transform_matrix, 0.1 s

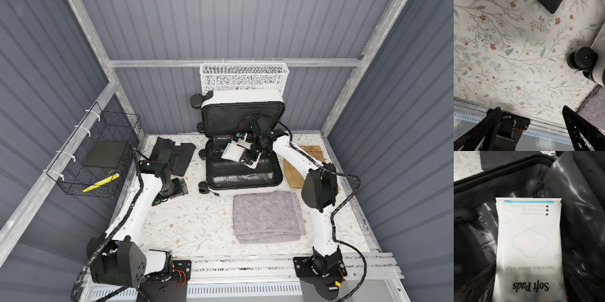R 464 -30 141, 28 47 -84, 91 -41 8, 81. L 237 285 162, 14 5 -99, 36 -93 1, 92. Camera -120 72 882, 64 -2 -77, -3 -100 1
right matrix: 0.306 0.909 0.283 0.464 0.781 -0.409 0.472 -0.030 0.545 0.077 -0.835 0.141; gripper: 0.081
left matrix: 0.924 0.355 0.138 0.237 0.353 -0.935 0.045 0.285 0.145 0.007 -0.989 0.162; gripper: 0.092

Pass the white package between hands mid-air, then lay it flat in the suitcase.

right matrix: 0.306 0.937 0.169 0.447 0.802 -0.349 0.484 -0.030 0.513 -0.012 -0.858 0.091; gripper: 0.077
left matrix: 0.926 0.328 0.187 0.242 0.320 -0.945 0.070 0.291 0.200 -0.005 -0.980 0.166; gripper: 0.093
